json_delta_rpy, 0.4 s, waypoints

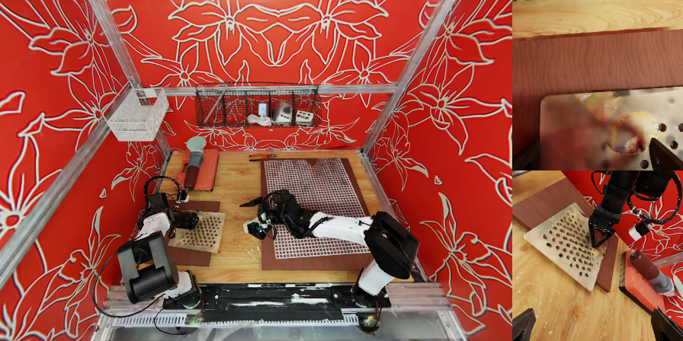R 234 108 157, 15 91 -38, 69 18 70, 94. L 292 372 46, 49 -16 -86, -17 -98 8, 89. Camera -136 63 872, 65 1 -76, 0 -100 -1

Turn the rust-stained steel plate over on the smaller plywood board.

{"right": {"position": {"x": 0.1, "y": 0.0, "z": -0.1}}, "left": {"position": {"x": -27.5, "y": -26.8, "z": -15.6}, "rotation": {"roll": -4.1, "pitch": 5.2, "yaw": -0.3}}}
